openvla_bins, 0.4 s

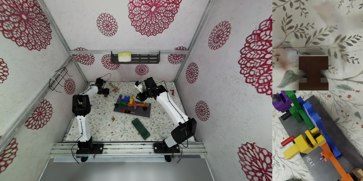R 22 50 764, -52 23 82, 68 -47 56, 37. L -349 24 1063, 4 22 98, 100 5 -5, 67. Camera 887, 0 -64 -77

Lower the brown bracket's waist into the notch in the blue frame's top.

128 128 128 128 128 128 108 128 130 144 130 128 127 195
